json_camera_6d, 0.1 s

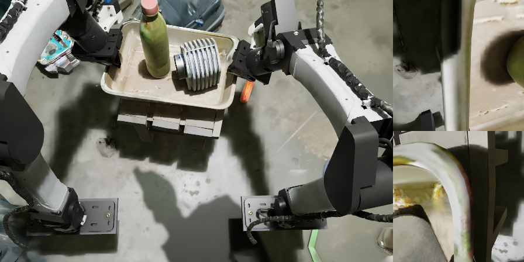R 89 -151 743, -48 0 88, 82 34 45, 8. L -190 -158 707, 24 32 92, 95 11 -28, 7. Camera 1036, 4 -28 -96
{"right": {"position": [0.089, -0.151, 0.743], "rotation": [0.298, -0.941, 0.161, 0.824, 0.339, 0.453], "gripper": 0.008}, "left": {"position": [-0.190, -0.158, 0.707], "rotation": [0.186, -0.943, 0.277, 0.954, 0.106, -0.281], "gripper": 0.007}}

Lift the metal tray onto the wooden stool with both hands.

{"right": {"position": [0.097, -0.160, 0.766], "rotation": [0.323, -0.944, 0.072, 0.856, 0.324, 0.404], "gripper": 0.001}, "left": {"position": [-0.185, -0.163, 0.722], "rotation": [0.197, -0.948, 0.250, 0.947, 0.118, -0.300], "gripper": 0.000}}
